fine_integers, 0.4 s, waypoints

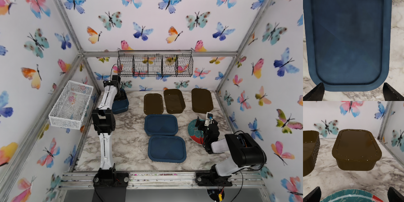R 366 -321 113, 96 -18 -22, -18 -98 4, 93. L 527 324 131, 30 11 -95, 34 -94 0, 80. Camera -122 67 906, 64 0 -77, -1 -100 0
36604,-32117,11292,23394,-1678,18656,9280,52709,32410,13122,-30030,-5250,-4918,8048

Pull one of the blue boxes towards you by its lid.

36605,-32117,11295,23393,-1678,18657,9280,52254,32531,12582,-30013,-5358,-4509,8030
